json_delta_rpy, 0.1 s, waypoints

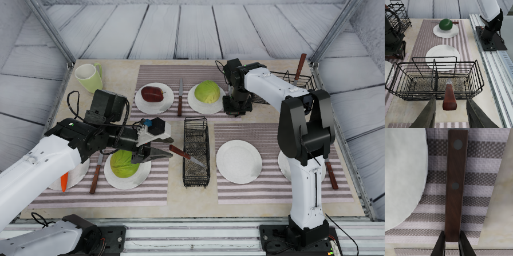R 435 -165 16, 5 -1 -100, 1 -100 1, 16. L 218 65 196, -1 -86 -51, -100 0 1, 40. Camera 1 4 712, 47 -1 -88, -1 -100 0

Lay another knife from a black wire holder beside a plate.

{"right": {"position": {"x": -4.3, "y": -0.9, "z": -5.0}, "rotation": {"roll": -0.1, "pitch": 0.5, "yaw": -0.2}, "grip": 0.11}, "left": {"position": {"x": 0.5, "y": -0.9, "z": -0.1}, "rotation": {"roll": -0.6, "pitch": 0.1, "yaw": 0.3}}}
